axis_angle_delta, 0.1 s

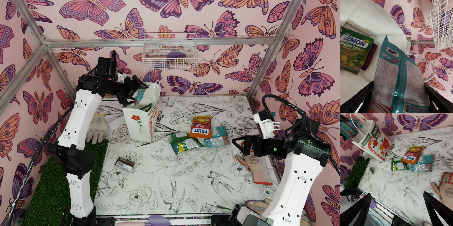R 223 -303 315, 59 52 -62, 30 -85 -42, 94. L 463 92 325, 41 -65 -64, 20 -62 76, 84. Camera -112 -30 898, 63 -1 -78, -2 -100 0

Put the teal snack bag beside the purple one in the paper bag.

right position: 0.0 0.0 0.0; rotation: 0.48 -0.53 0.70 0.1
left position: 0.5 -0.1 2.4; rotation: -0.02 -0.94 -0.34 7.1; gripper: 7.9
